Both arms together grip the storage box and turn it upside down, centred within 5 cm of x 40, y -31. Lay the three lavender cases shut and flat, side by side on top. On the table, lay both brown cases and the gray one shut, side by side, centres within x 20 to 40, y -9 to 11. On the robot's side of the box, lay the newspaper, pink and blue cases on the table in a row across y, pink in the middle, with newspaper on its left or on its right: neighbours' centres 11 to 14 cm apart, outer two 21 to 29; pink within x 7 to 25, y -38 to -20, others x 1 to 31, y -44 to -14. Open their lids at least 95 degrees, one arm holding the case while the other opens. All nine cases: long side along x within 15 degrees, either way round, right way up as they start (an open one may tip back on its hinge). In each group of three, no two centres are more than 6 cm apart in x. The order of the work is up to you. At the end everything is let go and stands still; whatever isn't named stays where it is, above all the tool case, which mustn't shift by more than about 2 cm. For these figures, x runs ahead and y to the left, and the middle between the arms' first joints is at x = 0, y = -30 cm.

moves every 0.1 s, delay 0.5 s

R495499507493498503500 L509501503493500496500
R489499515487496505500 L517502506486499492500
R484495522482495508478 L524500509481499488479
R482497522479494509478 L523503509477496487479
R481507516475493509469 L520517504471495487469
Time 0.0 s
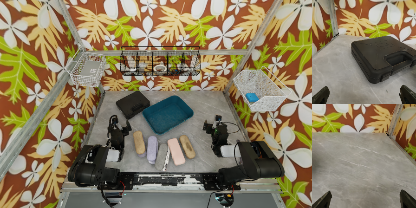C552 R597696368521525595598491481093 L434691364482513597598492519094

R480514512472492509480 L519525499467495488479
R479516511471492510484 L519524497468495488484
R479517511470492510494 L520522497468495488494
R479516510470493510500 L522521497469496488500
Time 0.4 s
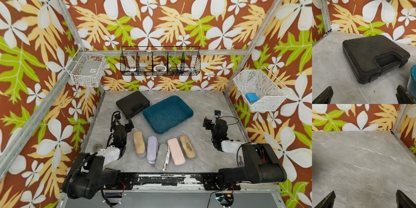C552 R595693374517533593598494484078 L442687367486522597598486517079

R479514509471493510500 L523518496469497487500
R480512508471493510500 L524516496470497487500
R480511506471493510500 L525514495470497486500
R480510506471493510500 L527513495471497486500
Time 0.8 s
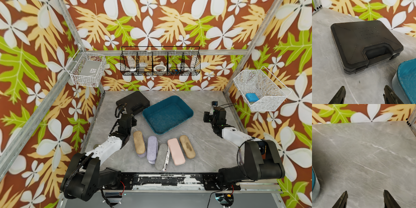C552 R590691383507553584600500492049 L450687371489546588595478523050

R480509505471493510500 L527512493471498486500
R480509503472493510500 L527510492471498487500
R482509499473494509500 L524509491473498488500
R485509493477495507500 L519508490477498491500
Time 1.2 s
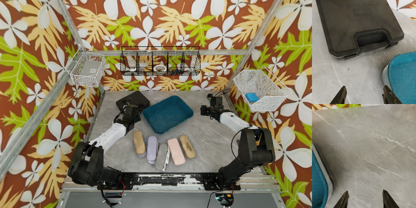C552 R584691391496572570600507498048 L458690374495569572591474532049

R487508491479495506500 L515508488480499492500
R489507490481496506500 L512507489483499493500
R490506493484496505500 L511505491485499494500
R491506492486496504500 L510503493487499495500
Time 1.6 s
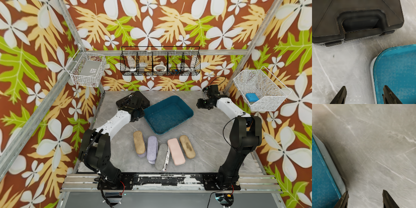C552 R578691399485584552599516502048 L466691376504584554587470540049

R493506491487496504500 L509502494488499496500
R493505493488496504500 L508502495488499496500
R493504495488496504500 L508503495488499496500
R494505494489497503500 L506503494490499497500
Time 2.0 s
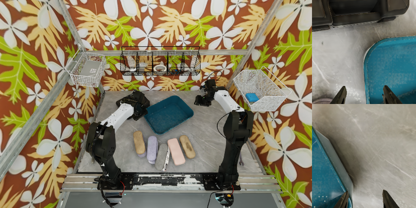C552 R575691402478590538597523503048 L472692376511591539584470545049

R496506491491498502500 L502503493492499499500
R497506487492498501500 L500502493494499500500
R498505489494498501500 L499501495496499500500
R498504492496498501500 L499502496496499500500
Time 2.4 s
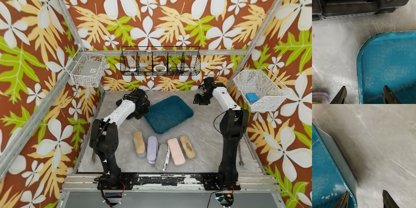C552 R573691403474592530597526503048 L475692376516594531582470548049

R498503495497498501500 L499502497497499501500
R498503495497498501500 L499502497497499501500
R498503495497498501500 L499502497497499501500
R498503495497499501500 L498502497497499501500
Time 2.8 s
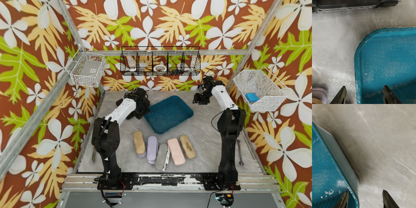C552 R572692403473593525596527502048 L476692376518595527582471549049

R498503495497499501500 L499502497497500501500
R498503495497499501500 L499502497497500501500
R498503496497499501500 L499502497497500500500
R498503495497499501500 L499502497497500501500
R498503496497499501500 L499502497497500501500
R499503497 L499502497497499501500
R499503497 L499502497497499501500
R499503498 L499502497497500501500
R498503498 L499502497497500501500
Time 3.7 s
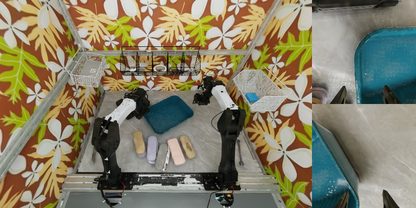C552 R572692402473593524596527502048 L476692376518595527582471550049

R498503498 L498502497497500501500
R498503497 L499502497497500501500
R499504497 L499502497497500501500
R499504497 L499502497497500500500
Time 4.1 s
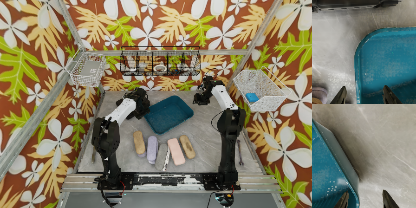C552 R572692402473593523596527502048 L476692376518595527582471550049

R499503497 L499502497497499500500
R499504497 L499502497497500501500
R499504497 L499502497497500501500
R498504497 L499502497497500501500
R491504497 L497509498497500501500
R484504497 L494516500497500501500
R484504498 L495525501497501501500
R483504498 L495533502496501501500
R488504498 L498536502497501501500
R493503499 L501535504
R497503500 L502528504499501501486
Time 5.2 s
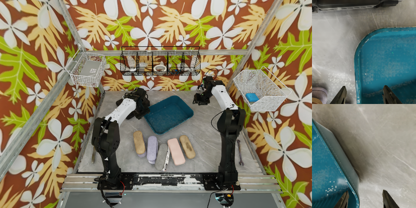C552 R572692402473593523596527502048 L476692376518595527582471550049

R497503500 L503522504499501500486
R497503500 L502515502499501500476
R497503500 L501511500499501501482
R497503500 L501509498498501501478
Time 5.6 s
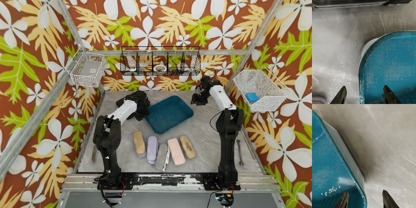C552 R568692402472593522596528503048 L476700376517595525582472550049

R497503500 L500509497497501501487
R497502499 L500508498497502501490
R497501499 L500506500497503501492
R498501499 L501502506497508501492
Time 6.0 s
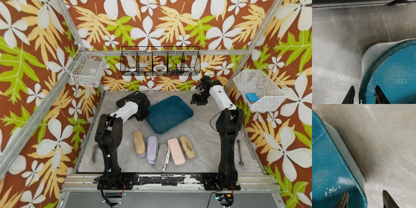C552 R568692402472593522596528502048 L477705378518595526581471550023

R498501499 L502499512497514501492
R498501499 L505498518497520501492
R498501499 L506497520497523501493
R498501499 L507497520497525501493
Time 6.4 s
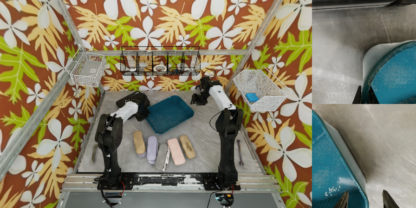C552 R568693402472593522596528502048 L477705378518595527581471550009

R498501499 L509498516497525500493
L508498508497522500493
L506499504496519499493
L504498503496517499493
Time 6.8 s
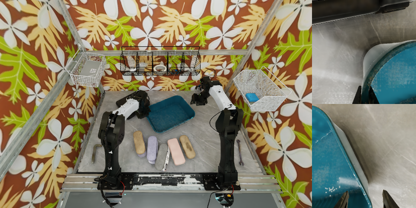C552 R568692402472593522596528502048 L478705384519595525586472541009

L504498504497515499493
L503499503497513499493
L503499501497511499493
L502499501497511499493
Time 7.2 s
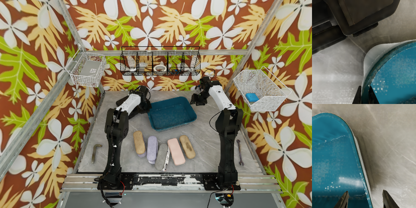C552 R568693402472593522596528502048 L480705392523595521593473524009

L502499501497510499493
L501499500497509499493
L500499498497507499493
L499499496497506499493
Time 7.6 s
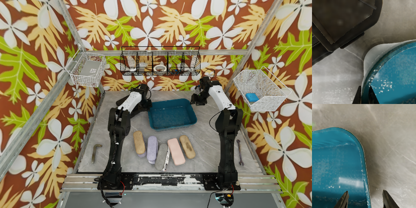C552 R567693402472594522596528502048 L482705396525595518595473513009

L499499495497504499493
L499499495497503499493
L499499495497503499493
L499499495497503499493
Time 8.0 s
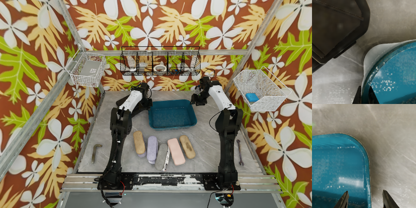C552 R567693402472594522596528502048 L483705398526595516596473507009

L499499495497503499493
L499499495497502499493
L499499495497502499493
L500500496497502499493
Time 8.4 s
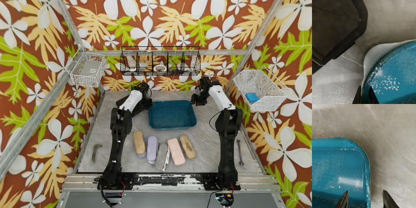C552 R567693402472594522596528502048 L482705398526595516596473505008

L500500496497502499493
L500500497497501498493
L500500496497501498493
L500500496497501498493
L500500496498501498493
L500499496498501499493
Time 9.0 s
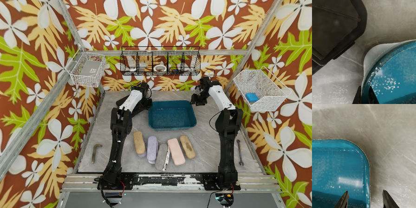C552 R567693402472594522596528502048 L482705398526595515596473504008

L500500495497501499493
L500500494497501499493
L500500495497501499493
L500499496498501498493
L500499496498501498493
L500500496497501499493
L500500495497501499493
L500500495497501499493
L500500495498501498493
L500500495
R499507501499499500500 L500500495497501499493
R498514501497498500500 L500500494497501499493
R496522501496497500500 L500500494497501499493
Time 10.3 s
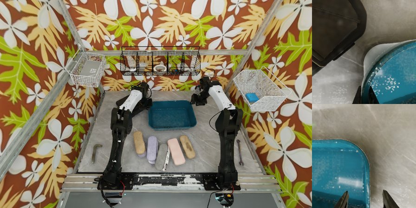C552 R567693402472594522596528502048 L482705398526595515596473504008

R494527500495496500500 L500500495497501499493
R492528498496496500500 L500500495497501499493
R491527499498496501500 L500500495497501499493
R492522500499497501487 L500499495
R494519501500497501487 L500499496
R495513501501498501476 L500500496
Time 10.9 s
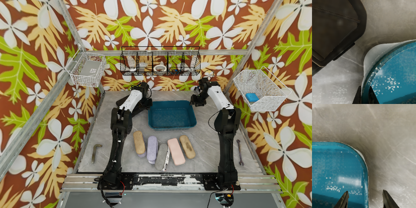C552 R567697402472594519596528501048 L482705398526595515596473504008

R496509500500498501482 L500500496
R497506500500498501478 L500500496
R497504500501499501487 L500500496
R497501501502499501489 L500498496499501498493
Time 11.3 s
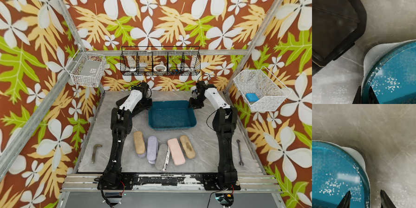C552 R565705402472595514596528502039 L482705398526595515596473504008

R498499501502501501492 L501496496
R498488503504501501493 L501489497502501499493
R497478504507502502493 L500482499504501499493
R497464507513502502493 L500471502510501499493
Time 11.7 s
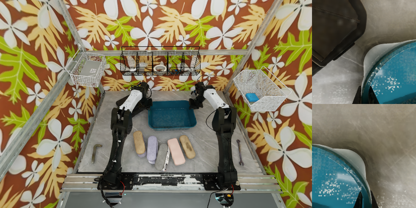C552 R564707402472595514596528504009 L482705398526595515596473504008

R496451510518502502493 L500459506515501499493
R495439515525502503493 L498448511522501500493
R495431521530502503493 L498441518527501500493
R495432524534502503493 L498442522531501500493
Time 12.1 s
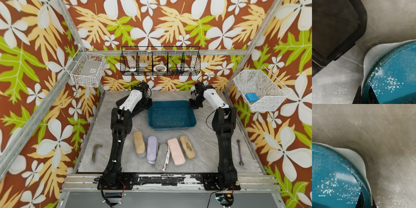C552 R564707402472595514596528505007 L482705398526595515596473504008

R495436528535502504493 L497445525532501500493
R495442529536502504493 L497452527533501500493
R494445531537502504493 L497454529534501500493
R494444532538502504493 L498455531535501500493
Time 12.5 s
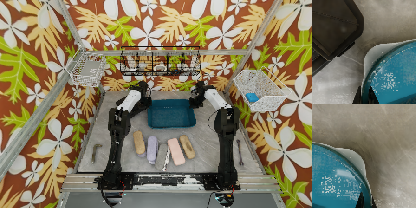C552 R563701402472593523596527507007 L481699399526594524596473501008

R494441533540502504493 L498452532537502500493
R493439533542502504493 L498449533539502500493
R493437532543502504493 L498448532540502500493
R492437531544501504493 L498447531541502500493
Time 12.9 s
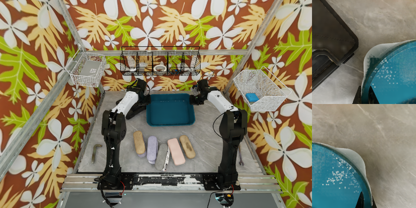C552 R562692405472585544596525513007 L480690403526586545596474494008

R491440530544501504493 L497450530541502500493
R492444526544501504493 L498454527541502500493
R492447522543500503493 L498457524541502500492
R492450516543500503493 L499461519540501500492
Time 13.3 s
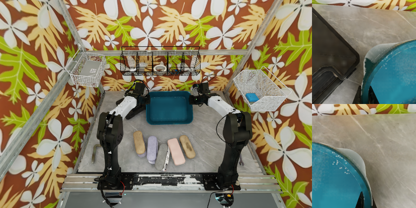C552 R561689409472575561596522517007 L479688407526575560596476488009

R492453510542500502493 L499463515540501501492
R492455504541499502493 L498465509539501501492
R492458501540499501493 L498468505538501501492
R493461498540499501493 L499470502538501501492
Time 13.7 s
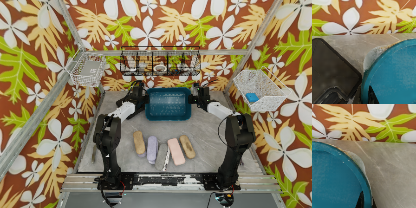C552 R560683415473551582596517521007 L478682413527552581596481480009

R494463494540499501493 L500473499538500502492
R495467490538499500493 L500476495536500502493
R495470487536499500493 L500478492534500502493
R495471487528499500493 L499479493526500502493
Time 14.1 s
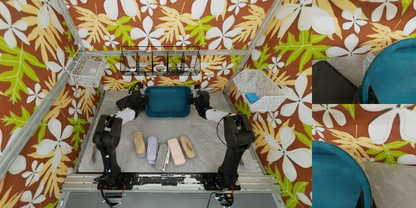C552 R559679418474524593596511524007 L477678416528526592596487474009

R495477487522499500493 L499483493520499502492
R496484488516499499493 L499490493515499502492
R496486489513499499493 L499492494512499502492
R496489490511499499493 L498495495509499502492
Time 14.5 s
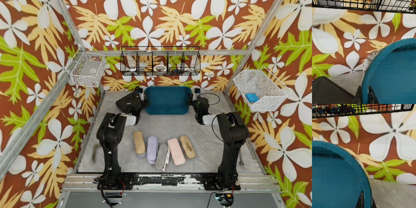C552 R559676418474497596596504526007 L477676416529499596596494471009

R496491491508499499493 L498497496507499502493
R496492491507499499493 L498497496506499502493
R496492492506499499493 L498498497505499502493
R496493492506499499493 L499498497505499502492
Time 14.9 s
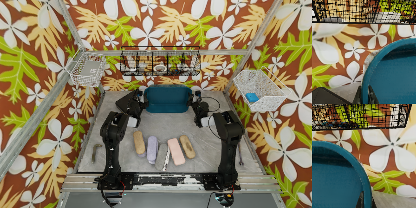C552 R559674417474482595596501527007 L477674415529485594595498470009

R496493492506499499493 L499498497504499502492
R496493492505499499493 L498498497504499502492
R496493492505499499493 L498498497504499502493
R496493492505499499493 L498498497504499502493
